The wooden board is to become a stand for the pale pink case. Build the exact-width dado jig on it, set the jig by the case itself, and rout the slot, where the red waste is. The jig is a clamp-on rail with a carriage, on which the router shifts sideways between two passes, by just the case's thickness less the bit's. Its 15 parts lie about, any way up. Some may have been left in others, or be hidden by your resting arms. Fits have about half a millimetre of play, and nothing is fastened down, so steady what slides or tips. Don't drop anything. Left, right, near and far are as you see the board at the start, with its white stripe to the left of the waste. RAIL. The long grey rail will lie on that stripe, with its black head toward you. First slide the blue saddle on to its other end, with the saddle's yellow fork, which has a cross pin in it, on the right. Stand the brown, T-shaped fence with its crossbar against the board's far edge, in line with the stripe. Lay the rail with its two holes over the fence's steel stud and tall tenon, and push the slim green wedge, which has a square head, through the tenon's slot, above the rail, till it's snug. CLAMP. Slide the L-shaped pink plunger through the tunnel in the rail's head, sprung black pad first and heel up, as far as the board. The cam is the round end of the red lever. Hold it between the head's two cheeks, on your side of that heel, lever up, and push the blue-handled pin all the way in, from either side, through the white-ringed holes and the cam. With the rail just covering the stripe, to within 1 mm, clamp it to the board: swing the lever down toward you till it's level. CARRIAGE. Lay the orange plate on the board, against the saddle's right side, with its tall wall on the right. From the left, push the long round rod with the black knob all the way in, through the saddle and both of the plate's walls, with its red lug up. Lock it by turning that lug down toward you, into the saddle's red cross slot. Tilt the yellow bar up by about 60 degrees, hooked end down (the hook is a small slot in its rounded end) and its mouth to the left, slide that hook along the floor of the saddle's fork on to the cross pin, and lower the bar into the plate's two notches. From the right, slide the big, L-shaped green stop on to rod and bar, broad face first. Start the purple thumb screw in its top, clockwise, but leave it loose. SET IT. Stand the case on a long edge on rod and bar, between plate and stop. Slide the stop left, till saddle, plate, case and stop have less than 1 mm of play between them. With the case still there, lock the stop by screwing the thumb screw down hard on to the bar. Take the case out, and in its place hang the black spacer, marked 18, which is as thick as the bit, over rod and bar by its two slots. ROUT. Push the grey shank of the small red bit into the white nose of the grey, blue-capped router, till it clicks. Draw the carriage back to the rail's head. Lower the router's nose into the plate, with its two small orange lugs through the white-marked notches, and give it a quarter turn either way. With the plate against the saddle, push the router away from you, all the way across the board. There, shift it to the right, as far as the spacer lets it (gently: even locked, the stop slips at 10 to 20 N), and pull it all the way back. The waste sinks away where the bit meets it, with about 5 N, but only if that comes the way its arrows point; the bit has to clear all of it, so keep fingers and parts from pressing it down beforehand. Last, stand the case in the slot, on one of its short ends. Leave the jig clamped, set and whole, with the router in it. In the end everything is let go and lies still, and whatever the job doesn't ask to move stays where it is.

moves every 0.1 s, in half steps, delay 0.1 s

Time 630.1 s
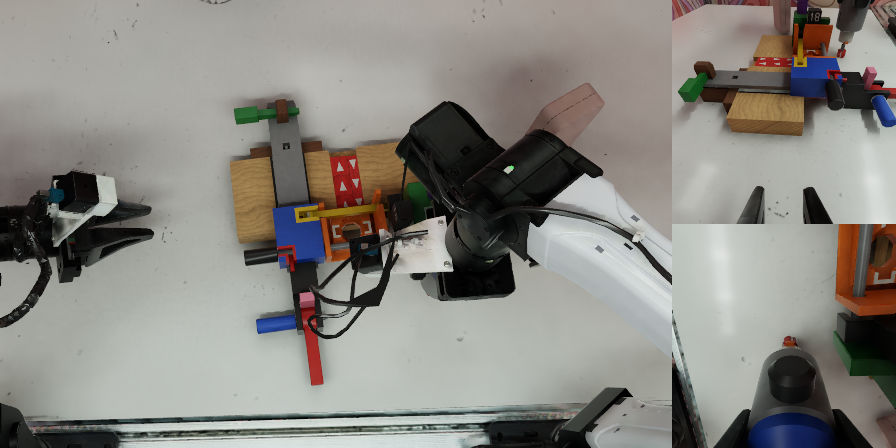C571 R536687301499600500492500600049 L455694317591535521523499403022

R498510500
R498506500
R498504500
hold
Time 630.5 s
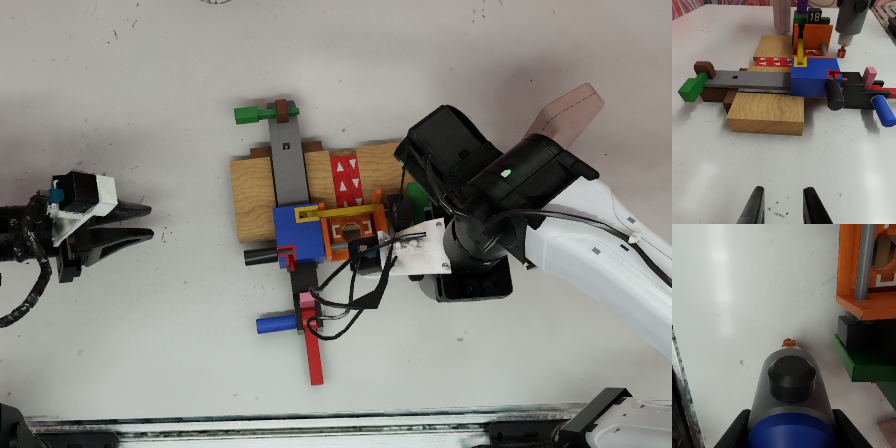C571 R535688301498600500492500600049 L455694317591535521523499403022

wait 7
R502506500
R504510499497500497490
R505514497
R505518497
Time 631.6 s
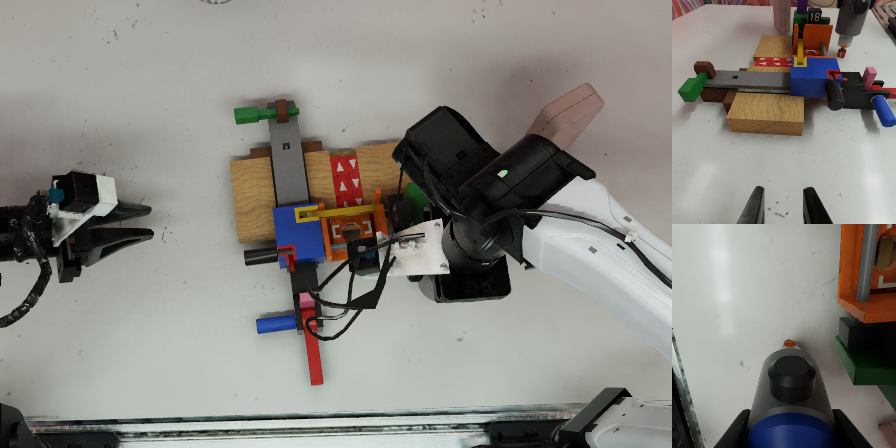C571 R535689301499600500492500600049 L455694317591535521523499403022

R507518494497500497490
R507520494
R507516494
R507516494495500495490
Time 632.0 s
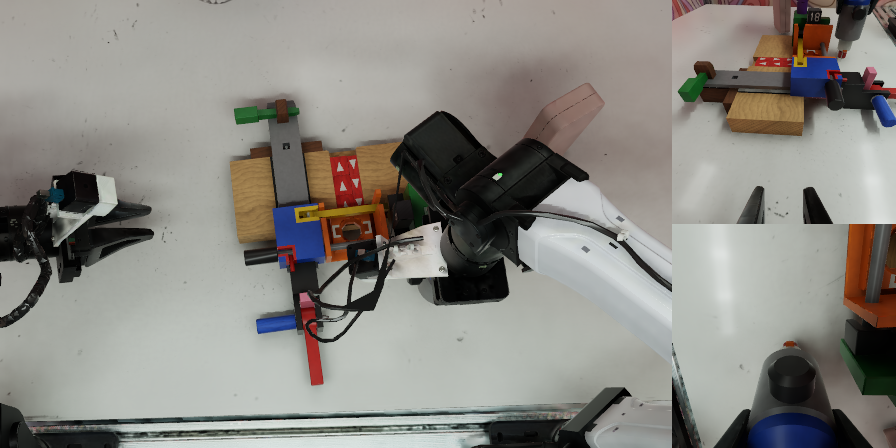C571 R536691300500600499492501600049 L455694317591535521523499403022

R507518496
R507518496
R507518496
R507518496
R507518496
R507518496
R507518496
R507518494
R507518494
R507518494
R507518494495500495490
R507518496
R507518496
R507518496
R507518496
R505506497497500497490
R503494497498500499490
R502478500
R498464500500500500490
R498450500
R497440503
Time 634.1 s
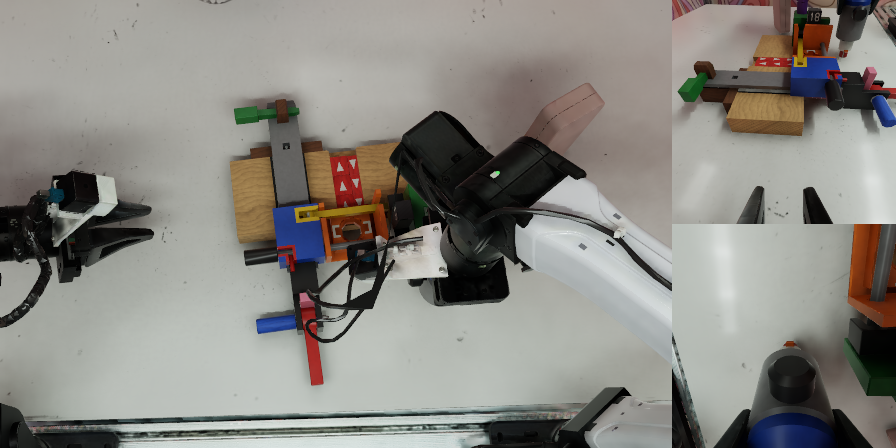C571 R536691300500600498492502600049 L455694317591535521523499403022

R496442501
R498448499
R500452498
R498452500
